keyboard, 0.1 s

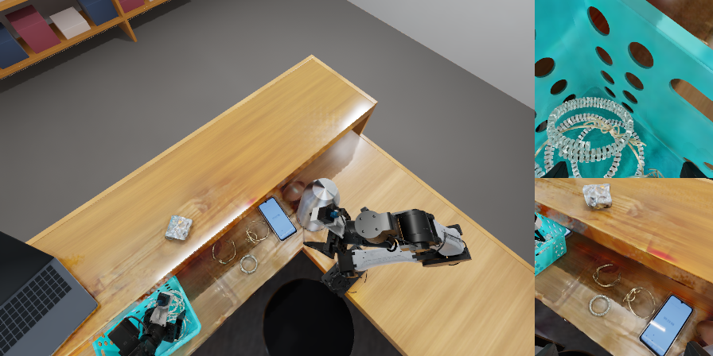R 115 706 208, -83 52 23, 27 1 96, 79. L -314 1024 24, 17 77 61, 97 -2 -25, 73. Camera 1092, 0 89 45, 100 0 0

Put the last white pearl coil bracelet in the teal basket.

L> d2 r16 s4
